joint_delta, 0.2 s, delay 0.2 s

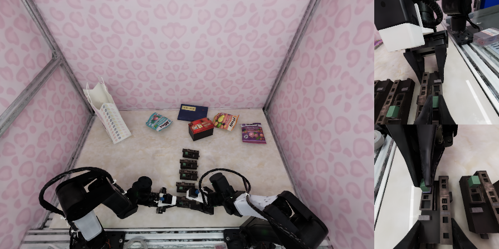R joints 35 73 11 12 -37 -36, 142 -83 17, 7 78 -62, 100 -9 -1, 41. L joints -49 101 15 60 41 31, 133 -20 47, -5 -94 -33, -97 12 -21, 10. Camera -121 -61 880, 65 0 -76, -1 -100 -1

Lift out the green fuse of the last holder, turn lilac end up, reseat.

R503504493443529497459 L502419538221492505490
